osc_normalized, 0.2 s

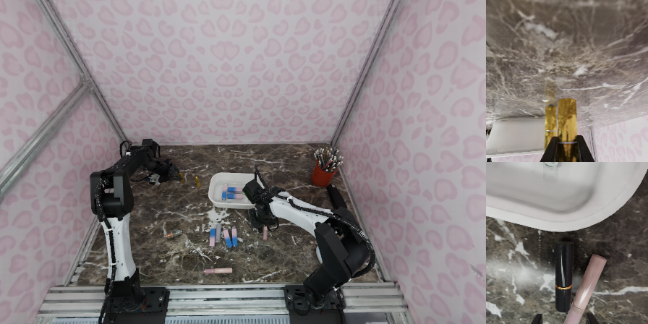R 254 -137 64, 16 3 -99, 18 -98 0, 36. L 483 230 59, 14 -59 -79, 99 15 6, 17. Camera -115 -56 885, 64 -1 -77, -1 -100 1

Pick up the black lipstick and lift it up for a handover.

[0.000, 0.000, 0.000, 0.000, 0.000, 0.000, 0.20, -0.004, 0.001, 0.000, 0.001, 0.005, 0.002, 1.00]
